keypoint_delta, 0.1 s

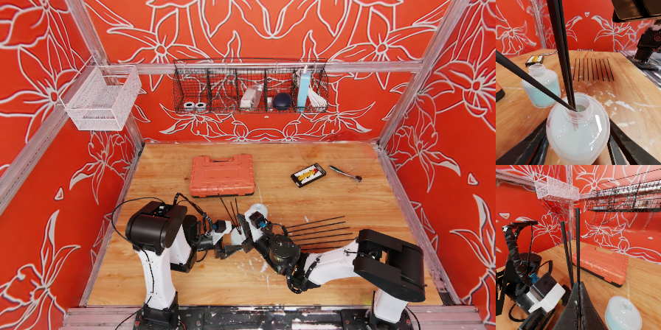R -25 699 382, -63 0 78, 78 -1 63, 2. L -35 834 380, 96 17 22, 22 0 -98, 68. Camera 877, 0 76 65, 100 0 0

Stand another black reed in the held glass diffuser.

R500506500503498501496498496 L500500500498499508501499492
